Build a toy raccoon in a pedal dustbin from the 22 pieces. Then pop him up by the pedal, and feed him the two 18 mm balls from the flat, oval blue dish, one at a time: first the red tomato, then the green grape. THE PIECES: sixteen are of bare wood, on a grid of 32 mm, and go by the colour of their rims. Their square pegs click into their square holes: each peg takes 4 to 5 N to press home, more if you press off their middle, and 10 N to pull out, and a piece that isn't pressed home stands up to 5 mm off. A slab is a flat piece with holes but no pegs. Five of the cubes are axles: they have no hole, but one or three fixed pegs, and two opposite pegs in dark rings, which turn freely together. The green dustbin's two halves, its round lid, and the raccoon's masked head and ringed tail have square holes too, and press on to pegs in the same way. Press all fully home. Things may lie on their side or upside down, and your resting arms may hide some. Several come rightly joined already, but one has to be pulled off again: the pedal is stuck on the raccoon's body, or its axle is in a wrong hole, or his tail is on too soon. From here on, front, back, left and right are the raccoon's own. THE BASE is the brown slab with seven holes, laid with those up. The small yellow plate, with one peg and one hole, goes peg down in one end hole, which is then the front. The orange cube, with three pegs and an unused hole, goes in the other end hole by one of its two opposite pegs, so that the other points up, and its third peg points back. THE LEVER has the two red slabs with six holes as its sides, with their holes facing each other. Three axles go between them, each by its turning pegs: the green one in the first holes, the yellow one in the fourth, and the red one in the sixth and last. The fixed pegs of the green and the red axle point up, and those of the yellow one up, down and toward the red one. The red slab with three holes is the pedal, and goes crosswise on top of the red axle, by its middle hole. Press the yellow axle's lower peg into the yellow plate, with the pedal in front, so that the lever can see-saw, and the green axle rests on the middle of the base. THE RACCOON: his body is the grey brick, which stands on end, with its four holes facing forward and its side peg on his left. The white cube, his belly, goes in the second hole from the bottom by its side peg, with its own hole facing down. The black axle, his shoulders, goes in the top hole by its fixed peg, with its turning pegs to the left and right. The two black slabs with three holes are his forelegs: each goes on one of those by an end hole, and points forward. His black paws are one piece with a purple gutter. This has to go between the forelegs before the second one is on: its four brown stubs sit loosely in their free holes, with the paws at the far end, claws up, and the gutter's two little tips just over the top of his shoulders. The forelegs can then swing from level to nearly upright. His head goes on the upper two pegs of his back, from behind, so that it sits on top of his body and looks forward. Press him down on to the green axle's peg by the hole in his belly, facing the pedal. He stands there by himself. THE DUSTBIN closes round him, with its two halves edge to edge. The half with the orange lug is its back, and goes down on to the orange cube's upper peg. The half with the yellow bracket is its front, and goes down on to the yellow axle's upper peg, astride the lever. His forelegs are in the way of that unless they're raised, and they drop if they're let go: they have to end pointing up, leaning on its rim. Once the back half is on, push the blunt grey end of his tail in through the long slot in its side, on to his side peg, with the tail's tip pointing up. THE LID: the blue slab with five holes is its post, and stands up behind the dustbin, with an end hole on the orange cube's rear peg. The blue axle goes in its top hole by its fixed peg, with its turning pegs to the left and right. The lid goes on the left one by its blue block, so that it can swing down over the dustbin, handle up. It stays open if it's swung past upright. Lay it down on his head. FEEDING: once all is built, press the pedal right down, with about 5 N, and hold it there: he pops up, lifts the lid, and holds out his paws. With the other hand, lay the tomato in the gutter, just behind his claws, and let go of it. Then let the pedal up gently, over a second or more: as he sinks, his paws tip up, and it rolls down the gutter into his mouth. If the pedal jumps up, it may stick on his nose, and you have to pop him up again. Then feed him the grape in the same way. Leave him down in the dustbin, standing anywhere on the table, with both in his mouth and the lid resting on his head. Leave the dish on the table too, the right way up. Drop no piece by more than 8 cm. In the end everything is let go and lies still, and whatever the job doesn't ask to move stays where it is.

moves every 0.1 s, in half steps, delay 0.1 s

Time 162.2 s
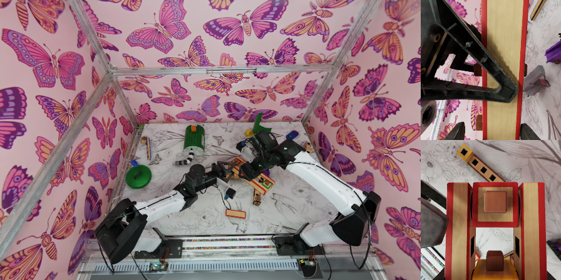C552 R534673346463591520573516566067 L523669349588511546498598482051

L502512499
L502512499
L473508487
L445506477
L449510476
R503502497 L458524473482496501500
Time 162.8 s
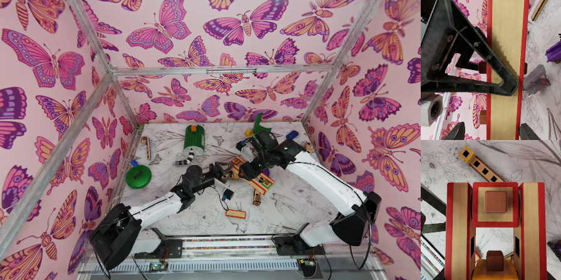C552 R533673346462590520573516567067 L521668347588510546498598482051

R503504497 L476546468463494501500
R503502497 L484568469446488500500
R503502497 L490570476441482497500
R484506509499492498490 L495570485438478496500
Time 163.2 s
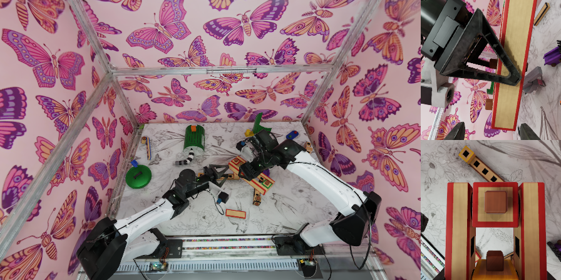C552 R533673346462590520573516567067 L516665342588509547504596473051

R463508522501482498490 L493574492436474495500
R437516534503472497490 L489572493439472493500
R420530539503464497490 L489568493444472494500
R430536530501466498490 L486562496453476498500
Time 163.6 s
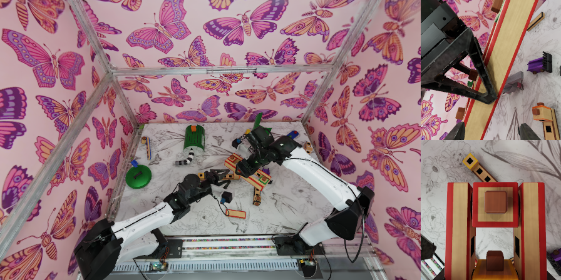C552 R530671349461590520569514571067 L517669339585516551512587453051

R426536531504464501490 L484558496457474496500
R420532533505464503490 L484556495457474496500
R420530533506464505490 L485556492460476498500
R416540532506462505490 L483556491460476498500
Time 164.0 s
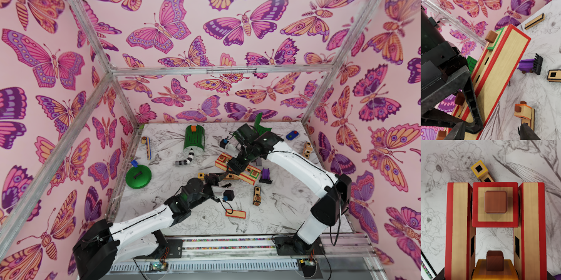C552 R518676355460591515555511583067 L517672337580522556523574437051

R416548528506462505490 L481556491461474495500
R420546525506464505490 L483554491463474497500
R415552522506462505490 L480556489463472495500
R414554520506460505490 L476556491461470495500
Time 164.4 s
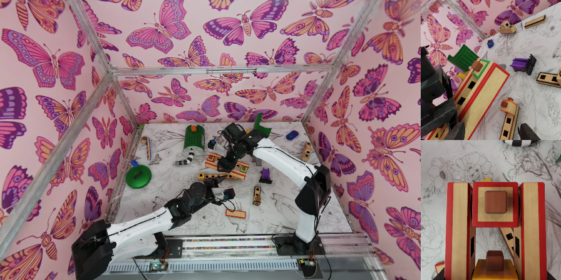C552 R508682360458590511540508591067 L517674335576526559534562429051

R424550517504466505490 L475552493465472496500
R424558513504466505490 L472552492465470494500
R426564510504464505490 L472556490462466491500
R439552506502472506490 L474552491469472495500
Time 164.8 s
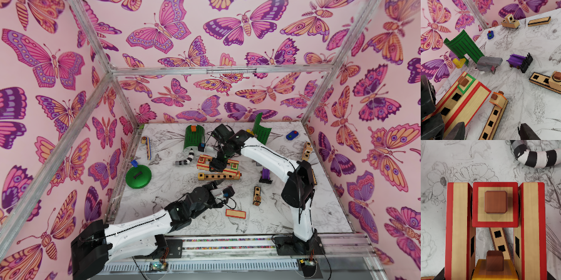C552 R498687363456589508526505596067 L516676333572530563544550425051

R440556504502472506490 L469554493469468493500
R442560501502472506490 L464554492468464491500
R439564504504472507490 L460560493467458489500
R442572501502474508490 L457566503467452489500
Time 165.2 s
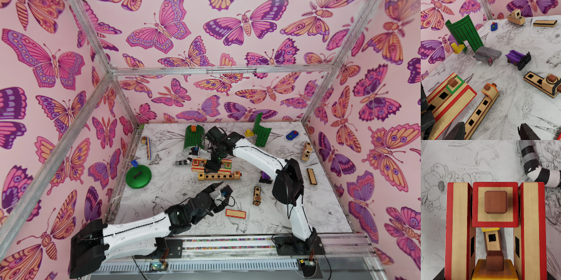C552 R490694365453588504512501599067 L514679330566533567559532426051

R455572497500480506490 L453580523472446490500
R463564497500484506490 L448592537475442493500
R474552496498490507490 L449592539482446497500
R481552491497492503490 L454570535488454495500
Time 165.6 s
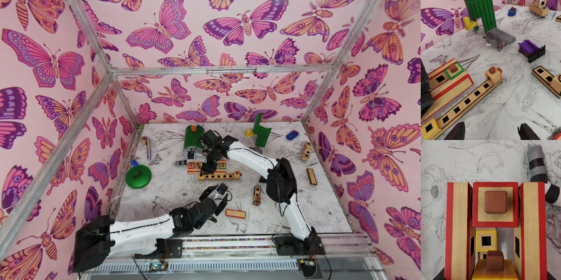C552 R484700366451587504503497600067 L509687332552539576576518438051

R485554486494494502490 L458552534496460493500
R487552485492494500490 L460546533498462494500
R489550485492496500490 L452560534498456494500
R492544486492496500490 L440570537498448494500
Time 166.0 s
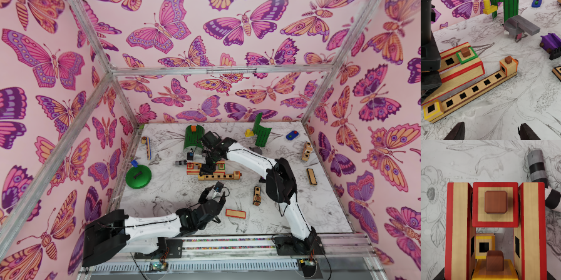C552 R483702366449586504502496600067 L506694336540540582587512451051

R493544485491496499490 L429574536500446494500
R493540485491496499490 L424568533501446491500
R493538485491496499490 L425556529505450490500
R493538485491496499490 L430546524508454491500
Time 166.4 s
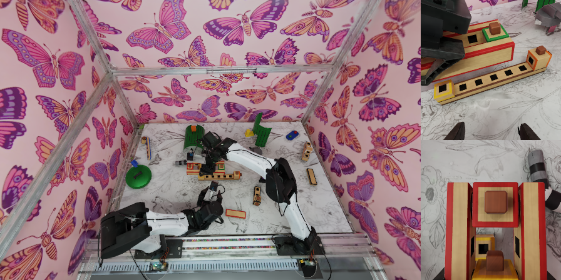C552 R483703366449586505501496600067 L500704340523541588596508471051

R493538485491496499490 L443534518507464496500
R493538485491496499490 L445530513508468498500
R493538485491496499490 L447528510506472500500
R496536487491498499490 L444532509505474503500
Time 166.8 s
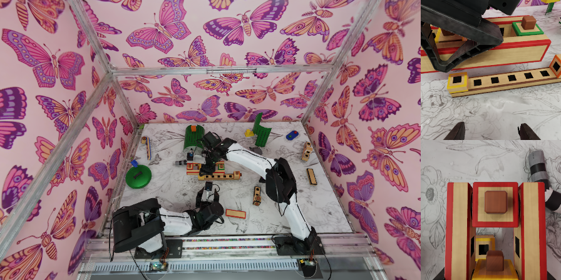C552 R483703366449586504501496600067 L495707343512537592599501486051

R498528488493498498490 L445532506504476505500
R500516494 L447530504504478507500
R498504499 L451530503504480507500
R498500499 L453528502503484510500
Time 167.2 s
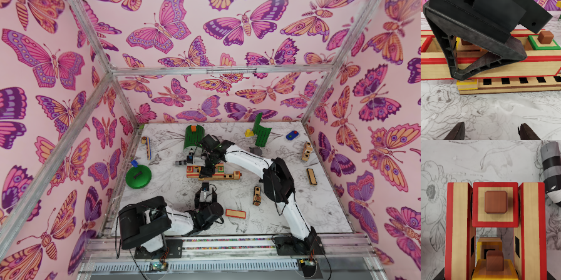C552 R483707365450587501500499600067 L492709344506535593600498494051

L453526502503484510500
L453524502504482511500
L456524499502486512500
L460524498500488515500
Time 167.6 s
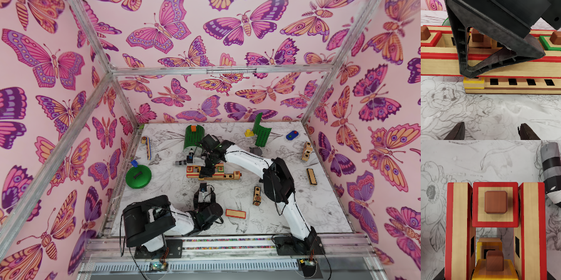C552 R482707365450586501500499600067 L490710344503533594600496499051

L464520498500490515500
L464520498500492515500
L466520498498492515500
L466520498498492515500
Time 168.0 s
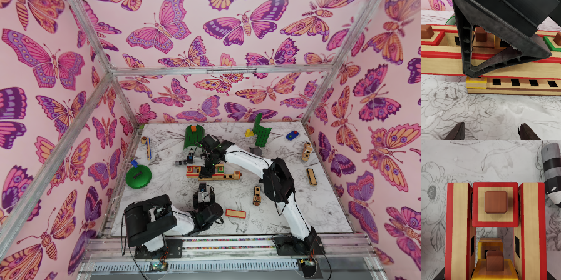C552 R482707364450586501499499600067 L490710344502533594600495500051

L466522498499492517500
L466522498499492517500
L466522498499492517500
L466522498499492517500
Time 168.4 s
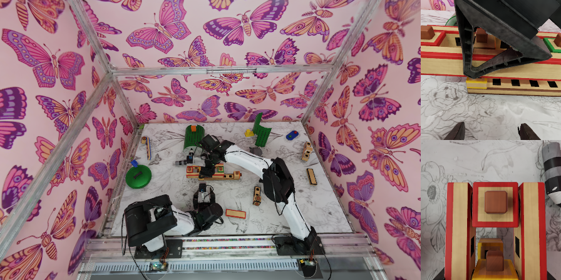C552 R482707364450586500499499600067 L490711344501533595600494500051

L466520498499494517500
L466520498499494517500
L466520498499494517500
L465522496497494518500
L465522496497494518500
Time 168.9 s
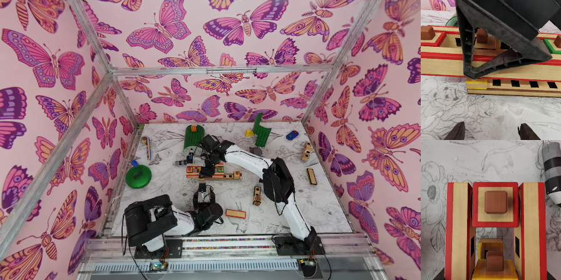C552 R482707364450586500499499600067 L490710344501532595600494501051

L465522496497494518500
L465522496497494518500
L465522496497494518500
L465522496497494518500
L465522496497494518500
L465522496497494518500
L470520497497494518500
L479516498498496513500
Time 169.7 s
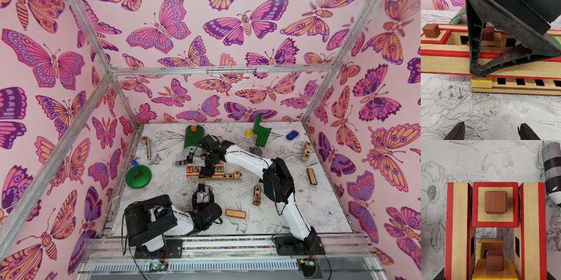C552 R482707364450586500499499600067 L488712344499533594600497502051

L487510498499498509500
L491506499500498506500
L493504498
L496504499
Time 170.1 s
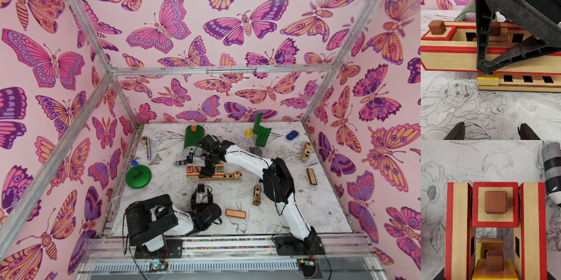C552 R482707364450586500499499600067 L486713344497533594600499503051

L496504499
L498504499
L498504499
L498504499
L498504499
L498504499
R495504497 L498504499
R490506495498500501490
R488506495
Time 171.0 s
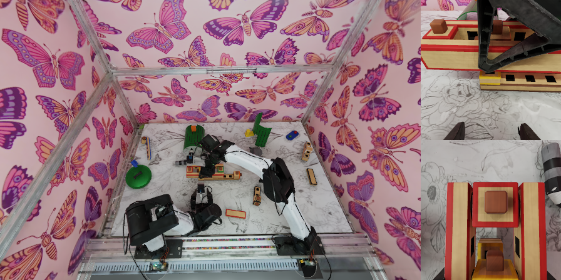C552 R482707364450586500500499600067 L486713344496533594600501504051

R490510495
R492514494
R495510497
R496514499498500499490
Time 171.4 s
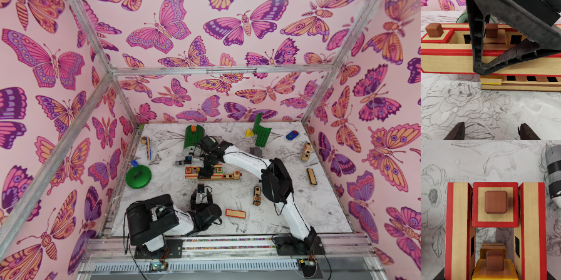C552 R481708364450586500499500600067 L485713344496533594600501504051

R498520499
R499518498
R501510498
hold
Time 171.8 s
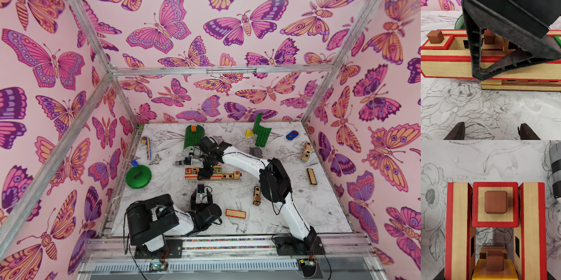C552 R480710364450587499499501600067 L485713344496533594600501504051

hold
hold
hold
hold
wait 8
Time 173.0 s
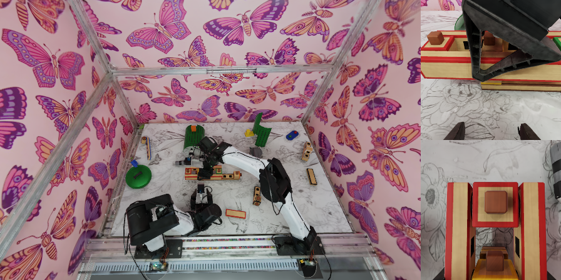C552 R480711364450587499499501600067 L485713344496533594600501504051

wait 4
R500500500
R500504500
R500508500499500498490
R500510500
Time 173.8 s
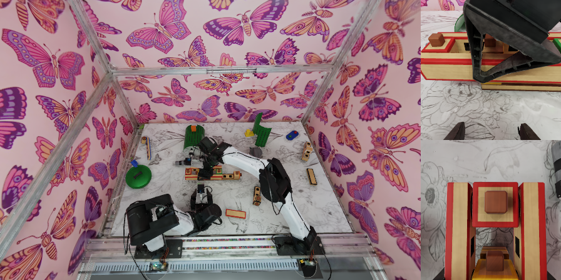C552 R480711363450587499499501600067 L485713344496533594600502504051

R500512500
R500516500
R500520500499498496490
R500518500
R500514500
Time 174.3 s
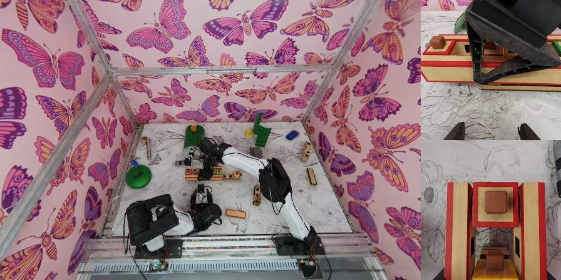C552 R480712363450587499499501600067 L485713344496533594600502504051

R500508500
R498504501
R501504502
R501504502
R500504500
R500504500
R501504502
R501504502
R500504500
R501504502
R500504500
R500504500
R500504500
R500504500
R500504500
R501504502
R501504502
R500504500
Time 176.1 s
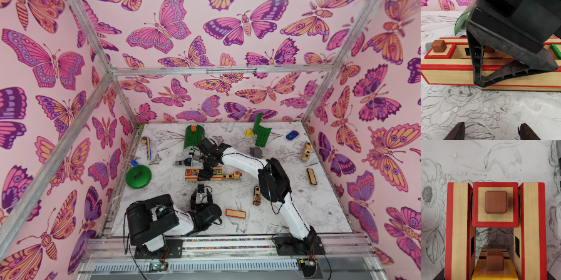C552 R480713363451587498499502600067 L485713344496533594600502504051

R500504500
R501504502
R500504500
R502504499
R500504500
R502504501
R501504502
R505518496498500494490
R510530491495500491490
R517546487492500488490
R524560482491500484490
R529574479488500481490
R536586474486502475490
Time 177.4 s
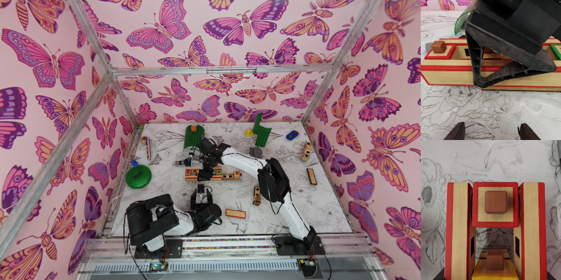C552 R480713363451587498499502600067 L485713344496533594600502504051

R543598470483502472490
R550608464482502468490
R550608464482502468490
R548600466482502470490
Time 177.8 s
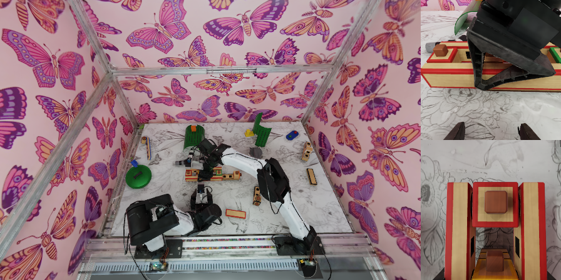C552 R480714363451587498499502600067 L485713344496533594600502504051

R548600466482502468490
R548600466482502468490
R536574474487500477490
R521550485492500486490
R513530496495502491490
R507510504499502498490
R506504505
R502500506500502500490
R502500506
R502500506
R504500507
R502500506
R502500506
R502500506
R502500506
R504500505
R502500506
R502500506
R502500506
R502500506
R502500506
R502500506
R502500506
R502500506
hold
R507516496498500501490
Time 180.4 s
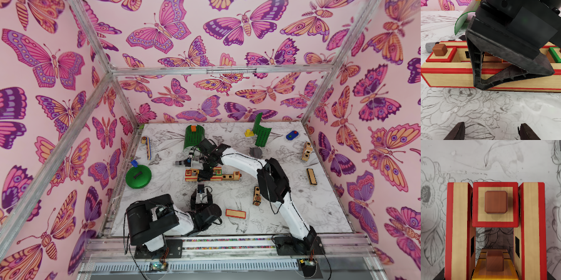C552 R480714363451587498499502600067 L485713344496533594600502504051

R512526490496500499490
R515534487494500500490
R515534487495500504490
R515534489495502506490
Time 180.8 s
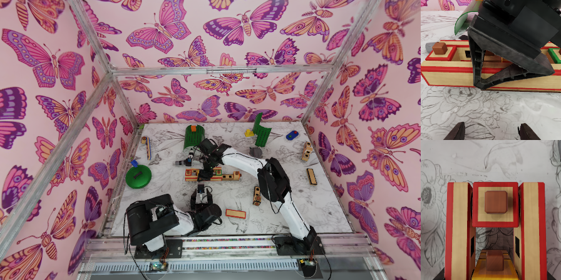C552 R480714363448586497499503600067 L485713344496533594600502504051

R515534487496502507490
R515534487496502507490
R515534487496502507490
R517534488494502508490
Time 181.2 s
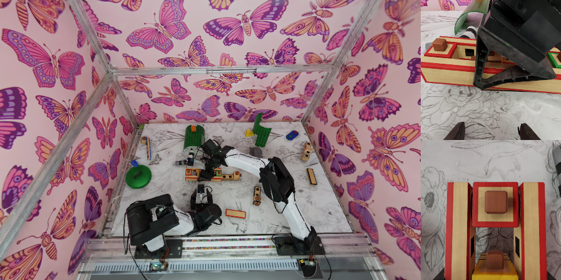C552 R480714363441581497499503600067 L485713344496533594600502504051

R517536488
R517536488
R505518490501500496490
R496500493504498499490
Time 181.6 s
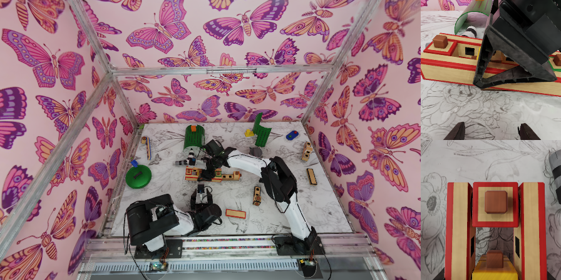C552 R480714363437577497499504600067 L485713344496533594600502504051

R496500495
R498500494
R496500495
R498500494
R498502494
R498502494
R498500494
R498500494
R498502494
R498500494
R498500494
R498500494
R498500494
R498502494
R498500494
R499502496
R499502496
R499502496
R499500496
R498500494
R499500496
R499500496504498499527
R499500496502498499527
R499500496502498499524
